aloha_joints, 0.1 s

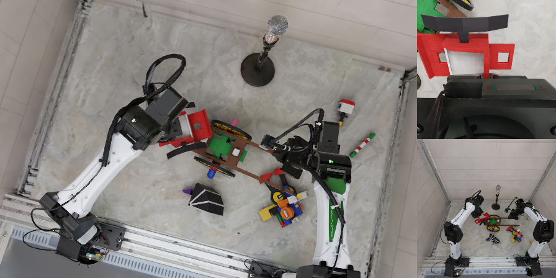R joints 6 105 90 -65 -29 -71, 369 -185 155, 9 49 -87, -98 19 0, 10. L joints -26 110 112 -82 -2 -58, 356 133 207, 16 -5 -99, -50 86 -12, 6. Camera 236 -15 1139, 13 3 -99, 24 -97 0
[-0.456, 1.924, 1.957, -1.438, -0.029, -1.015, 0.07, 0.097, 1.837, 1.567, -1.136, -0.501, -1.231, 0.11]

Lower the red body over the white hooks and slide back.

[-0.525, 1.941, 2.094, -1.422, 0.081, -0.703, 0.00, 0.097, 1.837, 1.567, -1.136, -0.501, -1.231, 0.00]
